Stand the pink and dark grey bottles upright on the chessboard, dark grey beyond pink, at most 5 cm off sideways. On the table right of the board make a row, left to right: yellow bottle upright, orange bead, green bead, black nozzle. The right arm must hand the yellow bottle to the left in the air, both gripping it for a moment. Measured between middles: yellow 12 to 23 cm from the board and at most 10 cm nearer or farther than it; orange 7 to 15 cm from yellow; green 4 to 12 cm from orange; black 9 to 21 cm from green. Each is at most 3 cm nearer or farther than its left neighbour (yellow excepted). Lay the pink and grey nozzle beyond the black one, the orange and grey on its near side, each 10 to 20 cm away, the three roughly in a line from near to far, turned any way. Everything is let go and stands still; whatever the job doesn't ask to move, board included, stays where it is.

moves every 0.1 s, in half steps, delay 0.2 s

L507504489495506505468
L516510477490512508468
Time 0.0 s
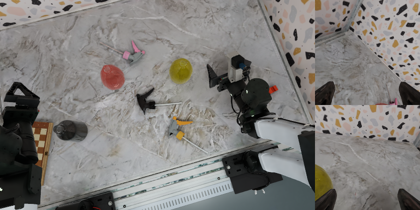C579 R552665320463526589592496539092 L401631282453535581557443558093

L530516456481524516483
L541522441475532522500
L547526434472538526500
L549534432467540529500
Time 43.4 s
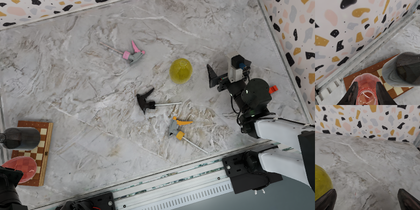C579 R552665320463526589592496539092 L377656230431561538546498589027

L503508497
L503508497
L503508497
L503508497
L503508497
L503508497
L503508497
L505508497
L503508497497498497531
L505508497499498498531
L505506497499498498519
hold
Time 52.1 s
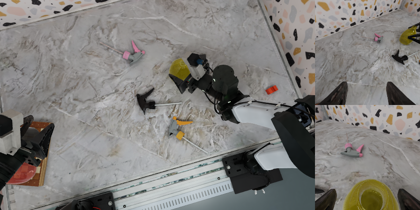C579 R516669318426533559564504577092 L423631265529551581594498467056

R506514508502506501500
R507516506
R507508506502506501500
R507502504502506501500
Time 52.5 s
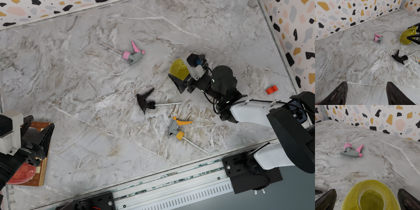C579 R516670319426532560564503577092 L423631265529551581594498467056

R509502505502506501500
R510504503
R508504502
R510506503
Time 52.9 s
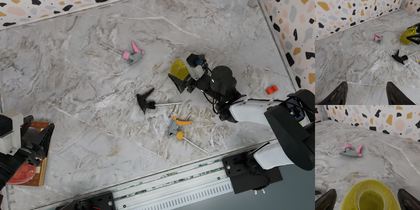C579 R516670319426531560564503577092 L423631265529551581594498467056

R510508503
R510508503
R510508503
R510508501
R510506503
R508506500
R508508500
R508508500
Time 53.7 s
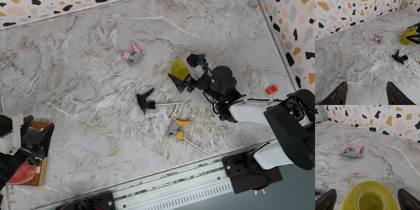C579 R516670319426530561564503577092 L423631265529551581594498467056

R508508500
R509508498
R507508498
R507508498
R507508498
R507508498
R507508498
R507508498
R507508498
R507508498
R505508497
R505508495
R505508495
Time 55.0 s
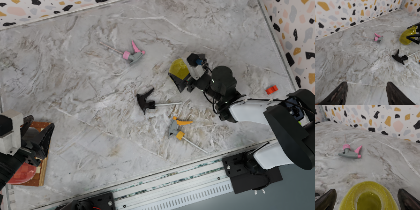C579 R516670320427530561565503576092 L423631265529551581594498467057

R505508495
R505508495
R505508495498500499495
R503506497498500499495
R502504499500500500492
R502504499500502500492
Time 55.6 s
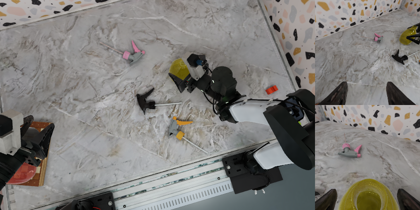C579 R516670319427531562565503576089 L423631265529551581594498467057

R502504499500502500492
R504504499498500499492
R503504497498500499492
R503504497498500499492
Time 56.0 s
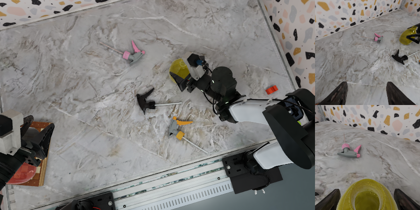C579 R516670320428530562566503575080 L423631265529551581594498467057

R503504497498500499495
R503504497498500499506
R503480497 L513500506502508499500
R502454499 L524498511502516499500
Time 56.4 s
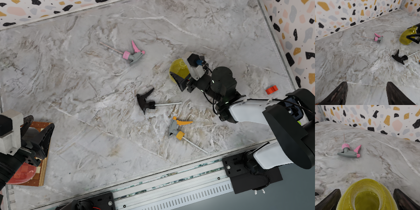C579 R516670320428530562566503575079 L423631265529551581594498467057

R490430489498492499500 L540496519502528499500
R476410483502482501500 L551494526504536499500
R465418482502478501500 L550492522504536499500
R447440465499464498500 L556494521505540497500
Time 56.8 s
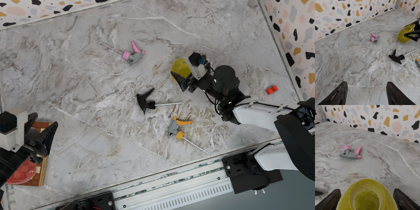C579 R517665319427531561565503576079 L426631267536551578591497460057

R435462449497454495500 L564492523505546497500
R425470439497444495500 L574494526503552495500
R422466436501440498500 L578496525503554495500
R420460435504438501500 L579496523503554495500
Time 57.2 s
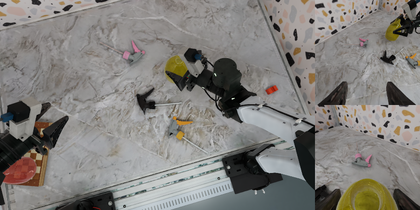C579 R510657315419531550554504584079 L434630272552549570581498441057

R418462435504438501500 L579494521503554495500
R419470433502438501500 L580494519503554495500
R421474431500438500500 L580498517502554494500
R427476431500438500500 L585508517502548494500
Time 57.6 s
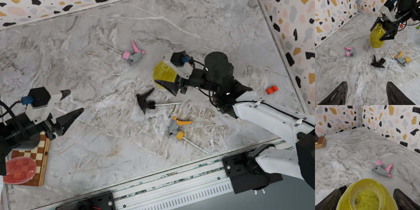C579 R498652308409530527530504595079 L446629278570547554561498421057

R431474432500440500500 L587516517500542494500
R451480445500452500500 L567516506498530493500
R454480446500454500500 L548512505497516495500
R458482447500456500500 L532510503497506495500
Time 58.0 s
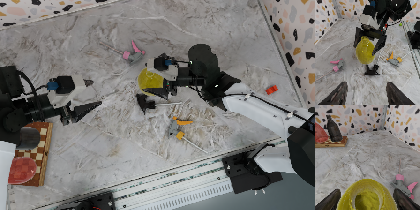C579 R486648301405530502503504600079 L459630283582546535540499408057

R457482451500458500500 L528510503
R461482452500460500500 L520512501
R470484459498466499500 L511514497495500497500
R477486463498470499500 L505514495492498498500
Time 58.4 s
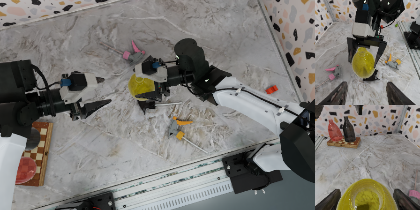C579 R479647296406530485486503599079 L464630285584544532535501406057

R482488466498474499500 L504514493492500498500
R484488469498476499500 L505516491492500498500
R486488474498480501500 L505516491492500498500
R488488476499482502500 L505516491492500498500
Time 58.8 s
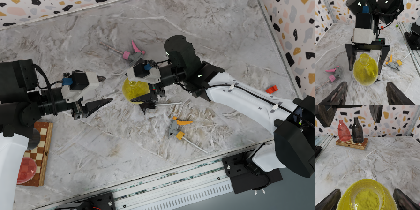C579 R475646292408531475475503597079 L465630285584544533536502407057

R488486476499482502500 L505516491492500498500
R483484477499480502500 L505516491490500497500
R487484480499482502500 L505516489490500497500
R493488481498486501500 L505516489490500497500
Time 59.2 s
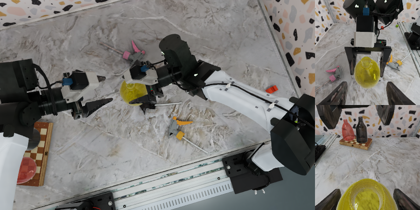C579 R473645291410532470470504595079 L465630286584544533536502407057

R498490483498490501500 L505516489490500497500
R500490485498490501500 L505516489490500497500
R498490485498490501500 L505516489490500497500
R498490485497490503500 L505512491492500498500
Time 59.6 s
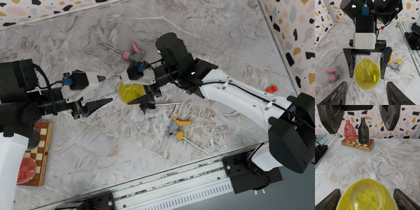C579 R472645290411532468467503594079 L465630285584544533536502407057

R497488487497492503500 L503506495
R497488487497492503500 L503502497
R497488487499492504500
R497488487499492504500
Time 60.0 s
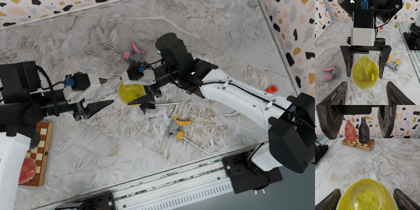C579 R472645290411532468467504594079 L465632284584544531536498407057

R497488487499492504500
R497488487499492504500
R497488487499492504500
R499490489499492502500
R498490493499494502500
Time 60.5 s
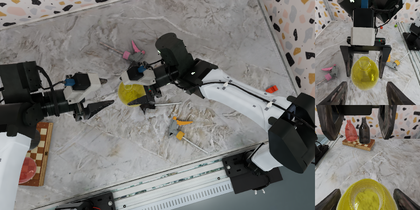C579 R472645289411531467466504594079 L465632284584544531536498407057

R499492498
R500496500
hold
hold
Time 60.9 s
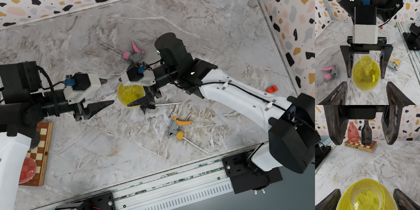C579 R472644288411530465464504593079 L465632284584544531536498407057

hold
L517508505
L534520511
L547526517
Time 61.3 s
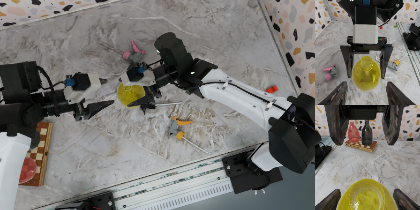C579 R472644288412530464463504593079 L465633284584544531536497407057

L543522526
L527516532507492504500
L517514536507490506500
L513516535507490506500
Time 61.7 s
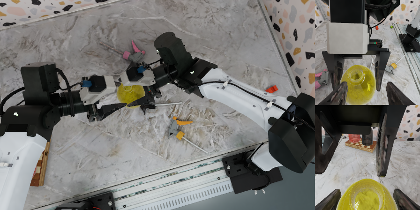C579 R472644288412530464463504593079 L474636283586543526532494405057

L512516532505492505500
L511520530502492507500
L505518528502492507500
L503522526500492506500
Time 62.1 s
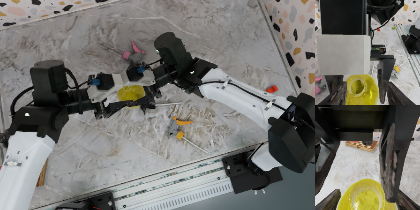C579 R472644288412530464463504593079 L478637286586542528533496406057

L501522525500492506500
L505524526500492506500
L507526527500494506500
L501522525502494507500
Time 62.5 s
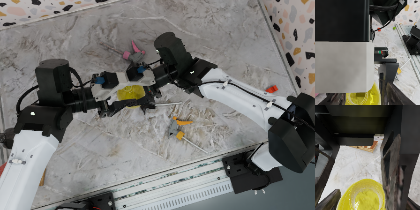C579 R472644288412530464463504593079 L480638287586543528533496406057

L498520522500492506500
L497518520500492506500
L495518519500494506494
L495520517502494507494
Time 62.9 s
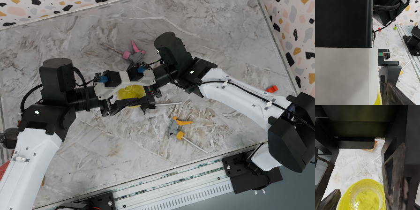C579 R472644288412531464463504593079 L481639288586542529533496406057

L495520517502494507488
L496520515500494506488
L496518514498496506488
L497520510497496505488
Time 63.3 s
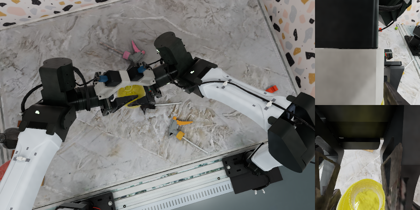C579 R472644288412530463463504593079 L480639289585542530534498406045

L498520506495498505488
L499520504493498502488
R499498504 L500520500493500502488
R499498504 L500520500493500502488
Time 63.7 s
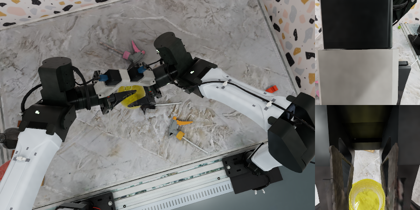C579 R472644288412530463462505592079 L480639290584543532536501407030

R499498504 L500520500493500502488
R497498503 L500520500491498502488
R499498504 L500520500491498502494
R499498504 L500520500493500502494
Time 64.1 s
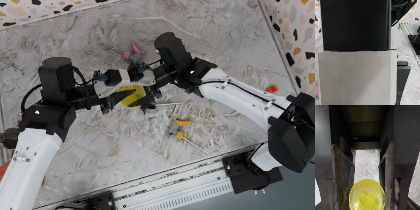C579 R472644288412530463462505593079 L480639290584543533536501407027

R499498504 L500520500493500502494
R499498504 L500520500493500502504
R499498504 L500520500493500502500
R499498504 L500520500493500502500
L500520500491500502500
L500520500493500502500
L500520500493500502500
L502520501491500502500
L500520500493500502500
L500520500493500502500
L502520501491500502500
L502520501491500502500
L500520500491500502500
L502520501491500502500
L502520501491500502500
L502520501491500502500
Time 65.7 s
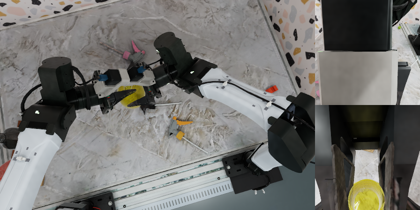C579 R472644288412530463463504593079 L480638290584543533536501407027

L502520501491500502500
L502520501491500502500
L501520498491500502500
R499498498 L501518498491498502500
R499496496 L501516496491498502500
R499496496 L499516496491498502500
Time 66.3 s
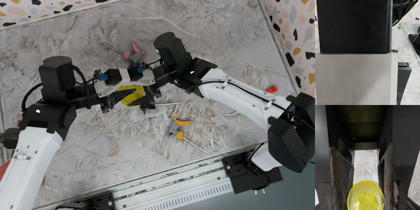C579 R472644289412531465464504593079 L480639291584543532535501406027

R501496496 L501514496493498502500
R501496496 L501514496493498502500
R501496496 L499516496493498502500
R499494496501498502514 L499516496493498502500
R499496496499498502513 L501514496493498502500
R501496496499498502509 L501514496493498502500
R505504491 L498502501
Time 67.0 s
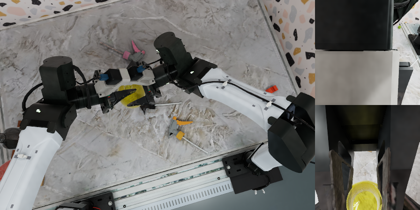C579 R472644289411530465464503593087 L480640290584543531535499406027

R506506491 L495498503
R507508489497496497500 L497498503
R530500498497496497500 L497498503
R550492505497496495500 L497498503
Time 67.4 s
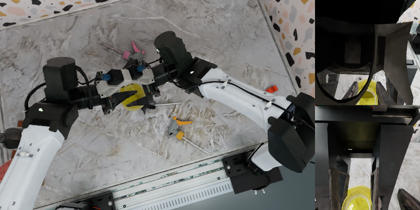C579 R471643290411529466465502594091 L480641290584544530535497406026

R574484510496500491500 L480498497
R593480517495506488500 L465496493
R596482513494508484500 L454494488
R583494500491512479500 L432492484506492500500
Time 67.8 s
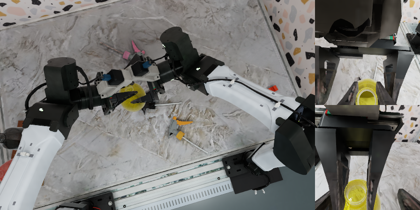C579 R476640293410530469467500594091 L480642289584545529535495406026

R567508489488514474500 L419488476511488499500
R559516489487518472500 L411484470515484500500
R545526485486514475500 L439474480516490500500
R546530490486518474500 L443476482518486501500
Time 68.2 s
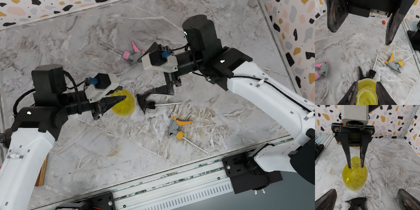C579 R487633297409534479477498597091 L470646286582547532541490409026

R548532490485520471500 L434484482516480500500
R554532492484524469500 L417492478516472500500
R554528492486526469500 L405486485518468503500
R553530494485526471500 L408484488520468503500
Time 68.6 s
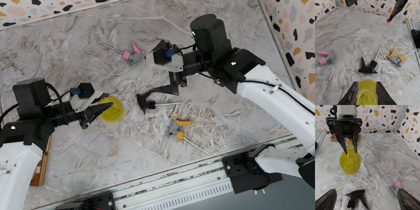C579 R491631298409541489486497599091 L460648281579548540550490414026

R550532491483524471500 L410486488519468505500
R540538488482518474500 L439484494519480505500
R535540487481512476500 L438484494517480505500
R531536486482510481500 L427488493517476507500
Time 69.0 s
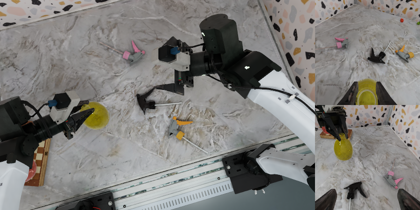C579 R496629300412548501499497600091 L446650277570547554565490424026

R531530484484508481500 L411494484517470507500
R527524483487506486500 L405494483518468509500
R524522481487502488500 L409494484518470509500
R520522480488500491500 L421494487518474509500
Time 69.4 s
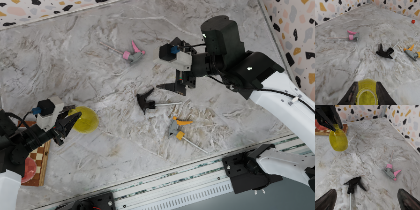C579 R498631301415553505506499600091 L435653274562547563575489435026

R518526480486498490500 L430502491518478509500
R516526479486498490500 L441506497518482511500
R516524479486498490500 L456498501518488511500
R516524479486498490500 L471502509517494513500
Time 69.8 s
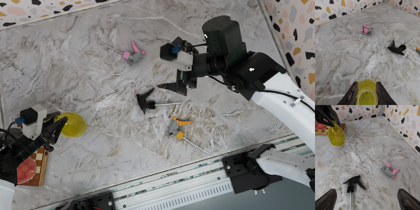C579 R499631301416553507507499600091 L423657271551547572584489447026

R516524479488498491500 L480506513515496512500
R514522479488496493500 L484512514514498510500
R514522479488496493500 L482510514512496509500
R514522479488496493500 L482500514512496509500
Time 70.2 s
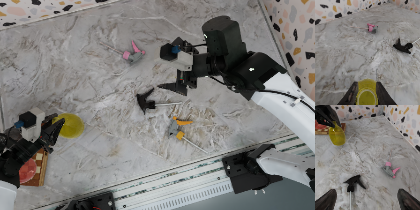C579 R499631301416554507508499600091 L420660271548546575586492450026

R514522479488496493500 L484496514512496509500
R514522479488496493500 L484498514512498509500
R514522479488496493500 L486504513510498509500
R512520478488496493500 L489506511508498508500
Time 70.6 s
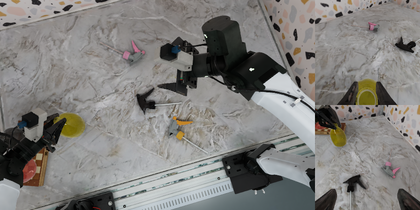C579 R499631301416554507508499600091 L420662271547546576587493451026

R509516482491496495500 L489502511510498509500
R506512485493496496500 L489498511510498509500
R504508486496496499500 L487496509508498508500
R503506488 L490496508507498506500
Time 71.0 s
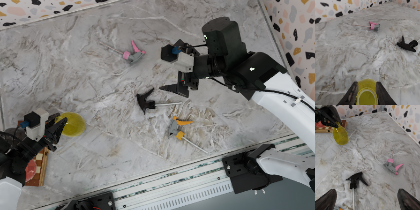C579 R500633300418556505508503600091 L420664272547545576587494450026

R503506488 L490496506505498505500
R503506490 L490496506505498505500
R503506488 L490496506505498505500
R503506490 L490496506505498505500
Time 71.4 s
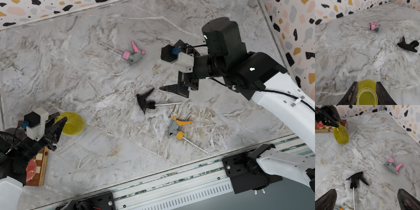C579 R500633300418557505508503600091 L419664272547544576587494450026

R501506488 L490496506505498505500
R501506488 L490496506505498505500
R501506488 L490496506505496505500
R501506488 L491496504505498505500
R501506488 L491496504505498505500
R501506490 L491496502503498505500
R502506492 L493496502503498505500
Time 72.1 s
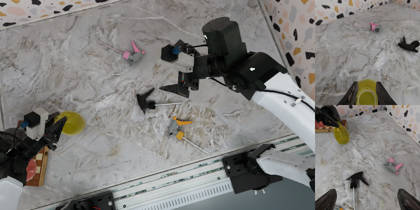C579 R500633300418557505508503600091 L419664273546544577587495450026

R502506494 L493496502503498505500
R501504496 L493496502503498505500
R501504496 L491496502503498505500
R501504498 L491496502503498505500
